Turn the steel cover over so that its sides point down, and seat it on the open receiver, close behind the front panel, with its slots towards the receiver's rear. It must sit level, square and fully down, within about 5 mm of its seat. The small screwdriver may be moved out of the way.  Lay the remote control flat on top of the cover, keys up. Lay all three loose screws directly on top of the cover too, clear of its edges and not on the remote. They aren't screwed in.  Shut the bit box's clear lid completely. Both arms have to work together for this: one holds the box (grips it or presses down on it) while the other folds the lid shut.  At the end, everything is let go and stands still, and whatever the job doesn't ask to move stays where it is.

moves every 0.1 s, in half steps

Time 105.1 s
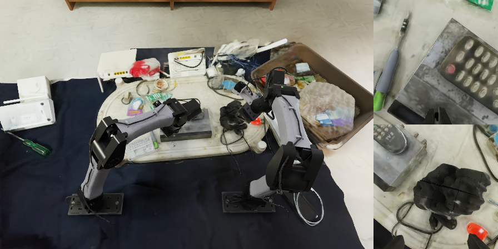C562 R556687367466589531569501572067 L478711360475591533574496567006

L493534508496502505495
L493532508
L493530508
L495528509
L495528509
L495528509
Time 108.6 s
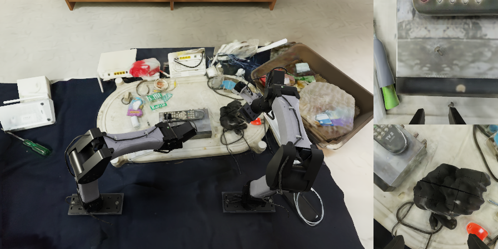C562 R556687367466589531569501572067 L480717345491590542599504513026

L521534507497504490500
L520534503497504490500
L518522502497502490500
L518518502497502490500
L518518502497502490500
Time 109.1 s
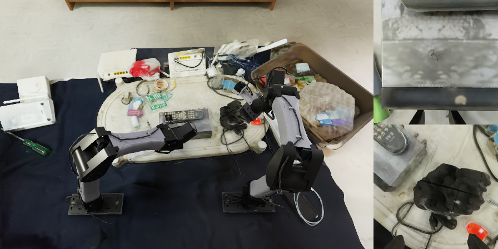C562 R556687367466589531569501572067 L481721347493590543599503511026

L515520501494502492500
L513524500494502492500
L513524500494502492500
L513520498496500492500
L516514497496502492500
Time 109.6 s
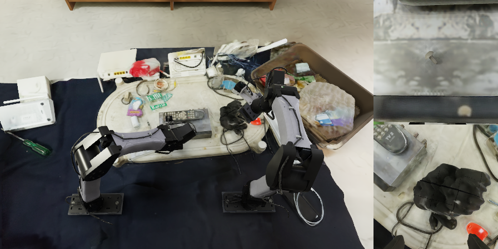C562 R556687367466589531569501572067 L481724347493590543599503511026

L515510499496500492500
L515506499496500492500
L515506499496500492500
L516506497496502492500
L513504498496500492500
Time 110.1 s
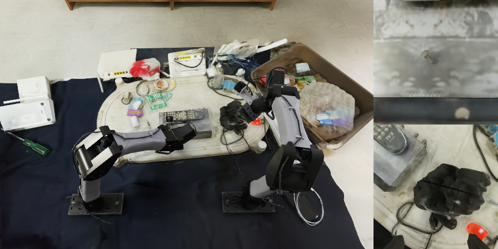C562 R556687367466589531569501572067 L482725347494591542599502511026

L509502499498500493500
L505502498
hold
hold
hold
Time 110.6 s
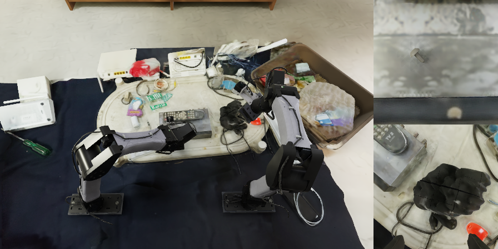C562 R556687367466589531569501572067 L483726347496591541599499511026

hold
hold
hold
hold
L499496502500500500474
L499496502500500500474
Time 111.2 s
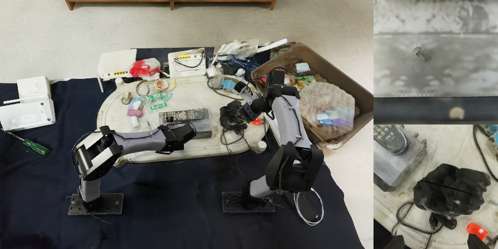C562 R556687367466589531569501572067 L483726347496591541599499511007

L499498502500500500490
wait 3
L501484496
L503472492
L503446491
L505418491
L506396494
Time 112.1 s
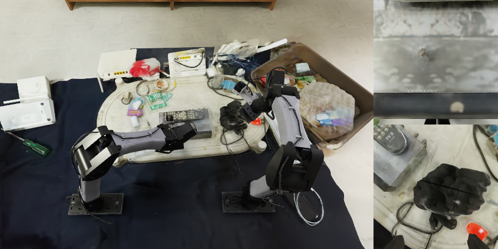C562 R556687367466589531569501572067 L483722347495591541599500511003

L504386495
L496416492
L491450488
L489474488
L493478489
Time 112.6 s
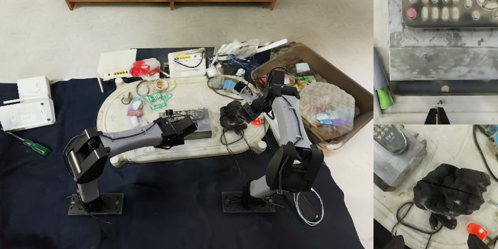C562 R556687367466589531569501572067 L483712347497591541599499511003

L498478493
L500478494
L502478494
L503480497
L503486497
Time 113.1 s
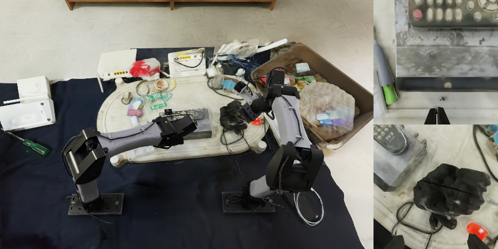C562 R556687367466589531569501572067 L482710346496591541599499512003

L505492498
hold
hold
hold
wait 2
L507504528
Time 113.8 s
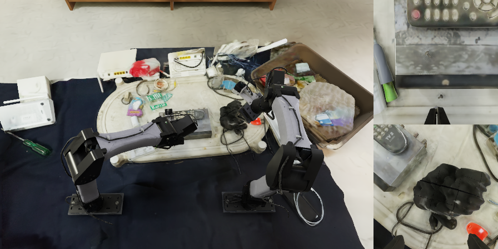C562 R556687367466589531569501572067 L483709346497591541599499511003

L515504552
L521508571
L513528570495502507498
L501540556494504511498
L500540540492506512498
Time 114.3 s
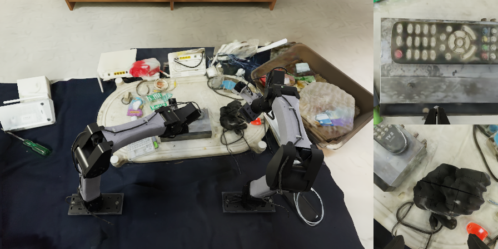C562 R556687367466589531569501572067 L488706358499590544599495513003

L498534523492506510498
L499538521493504508498
L495546515493504508498
L496550518493504508498
L497550520493504508498
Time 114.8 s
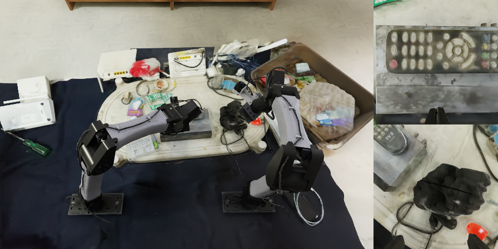C562 R556687367466589531569501572067 L489708360498590544599497512003

L498542518494502506498
L499542515494502504498
L498544512494502504498
L499548510494502504498
L497548509494502504498
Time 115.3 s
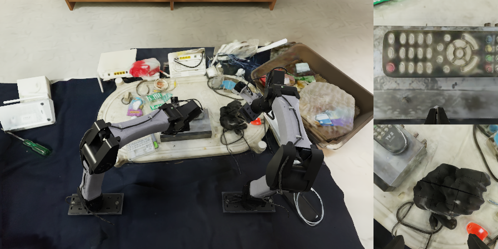C562 R556687367466589531569501572067 L489709361497590543599498512003

L497544509496502505498
L499540510
L497540509
L497540509
L497540509
L497536509
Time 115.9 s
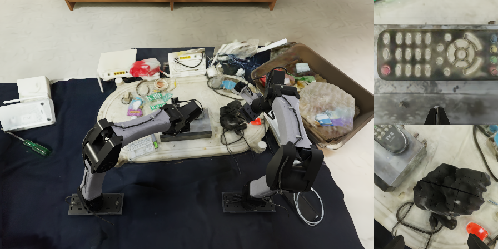C562 R556687367466589531569501572067 L489712362496591542599499512003

L496524505
L497512501
L500504500
hold
hold
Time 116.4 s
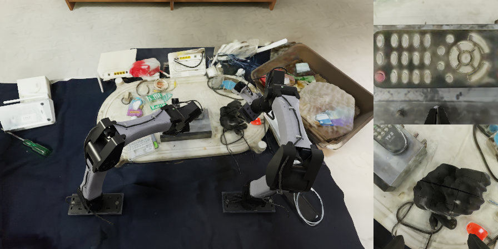C562 R556687367466589531569501572067 L488715362496591542599500511003

hold
hold
L499502497498500499525
L499500497500500500525
L498500499500500500518
hold
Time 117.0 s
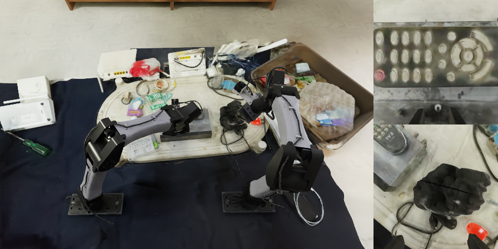C562 R556687367466589531569501572067 L488715362496591541599500511027

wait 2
L501472490501504498500
L502448477501508498500
L500446460500524500500
L498444446501538498500
L496450433501550498500
L505460432501556496500
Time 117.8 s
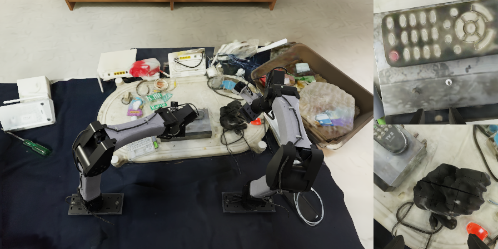C562 R556687367466589531569501572067 L485712356498592539600503499027

L515466440505558493500
L518470443505560491500
L519470445506560489500
L521470448506562489500
L523488459507558487500
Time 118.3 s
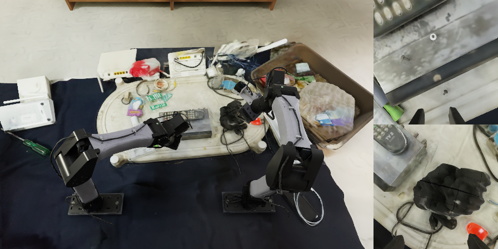C562 R556687367466589531569501572067 L483712344510593536594503465027

L524506468505554487500
L524526487505538487500
L528528504505524487500
L531516515507514486500
L530518517507508487500
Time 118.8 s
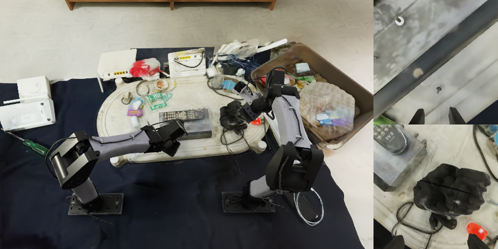C562 R556687367466589531569501572067 L483719341520592534584502446027

L521524514503506491500
L516526510502504494500
L514514507502502494500
L514510507503502492500
L513510507503502492500
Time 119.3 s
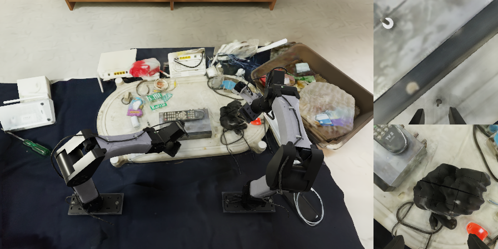C562 R556687367466589531569501572067 L484724342521592534583501445027

L511512506502502494500
L513514507
L513514507
L511512506
L509506505
